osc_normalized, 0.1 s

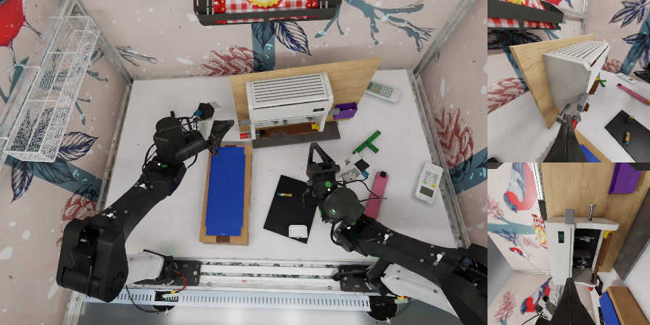R 314 -121 218, 98 17 3, 3 0 -100, 0. L 388 105 219, 61 -76 -20, -77 -63 3, 0. Camera 0 5 853, 39 8 -92, 3 -100 -8

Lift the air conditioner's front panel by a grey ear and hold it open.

[0.009, 0.002, -0.002, 0.000, 0.000, 0.000, 1.00, -0.002, 0.001, -0.002, 0.000, 0.000, 0.000, 1.00]
